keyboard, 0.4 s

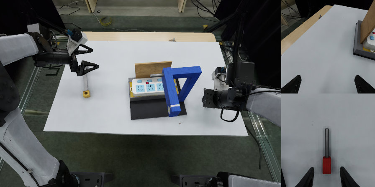R 278 538 247, 3 92 38, 99 1 -11, 46. L -202 464 406, 80 49 35, 41 0 -91, 94. Camera 574, -1 89 46, 100 1 0

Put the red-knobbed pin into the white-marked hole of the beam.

R> f8 w1
